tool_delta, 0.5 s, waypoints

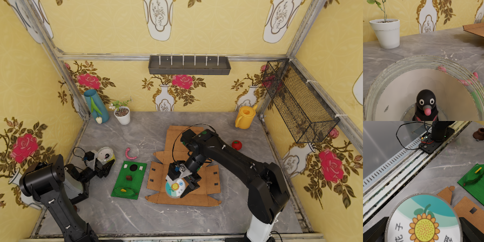R -13 667 251, -57 64 -51, -66 0 75, 80. L -377 806 449, 52 14 84, 85 0 -52, 73. Camera 845, 1 75 66, 100 -1 0

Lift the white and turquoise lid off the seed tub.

R500500500500500500460 L500495500501500500459
